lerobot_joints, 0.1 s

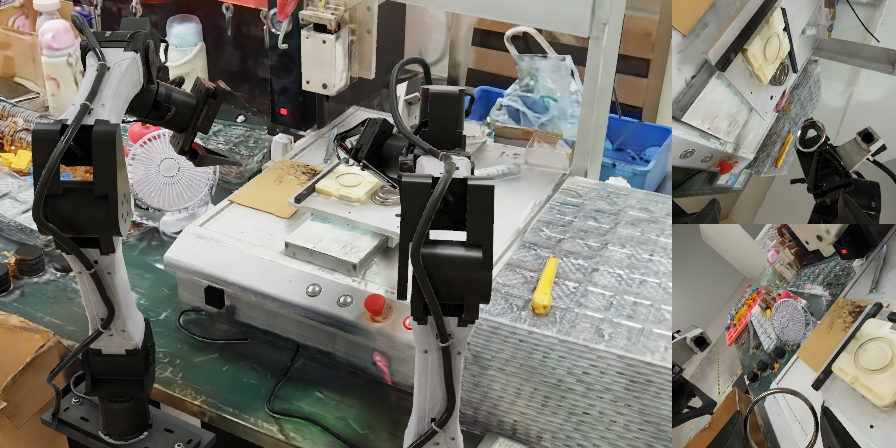R joints 26 95 75 1 -44 32, 379 95 304, 31 92 -23, 61 -38 -69, 46. L joints 29 76 81 -70 58 -40, 298 221 323, 61 -63 -48, 47 -21 86, 68. Camera -733 -535 955, 74 43 -52, 51 -86 0
{"right_j1.pos": 25.8, "right_j2.pos": 95.0, "right_j3.pos": 74.8, "right_j4.pos": 0.8, "right_j5.pos": -43.6, "right_j6.pos": 31.8, "right_grip.pos": 50, "left_j1.pos": 29.0, "left_j2.pos": 75.8, "left_j3.pos": 81.2, "left_j4.pos": -70.4, "left_j5.pos": 58.0, "left_j6.pos": -40.4, "left_grip.pos": 74}

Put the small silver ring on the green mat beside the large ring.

{"right_j1.pos": 24.6, "right_j2.pos": 93.1, "right_j3.pos": 65.2, "right_j4.pos": 21.7, "right_j5.pos": -52.1, "right_j6.pos": 48.3, "right_grip.pos": 35, "left_j1.pos": 23.9, "left_j2.pos": 71.8, "left_j3.pos": 73.1, "left_j4.pos": -55.8, "left_j5.pos": 66.1, "left_j6.pos": -66.4, "left_grip.pos": 75}
